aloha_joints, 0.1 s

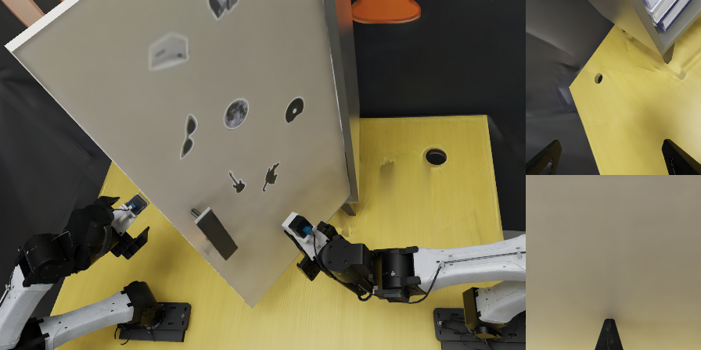R joints 88 71 49 8 34 5, 107 -13 286, 58 79 -20, 81 -59 4, 0. L joints -49 36 66 -79 -34 17, 158 364 292, 78 -4 -62, -51 -61 -60, 94. Camera -266 -185 1102, 52 24 -82, 8 -97 -23
[-0.853, 0.636, 1.154, -1.377, -0.594, 0.303, 0.99, 1.538, 1.231, 0.854, 0.132, 0.597, 0.096, 0.00]

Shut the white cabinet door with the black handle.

[-0.848, 0.647, 1.173, -1.413, -0.584, 0.277, 1.00, 1.529, 1.416, 0.991, 0.213, 0.714, 0.129, 0.00]
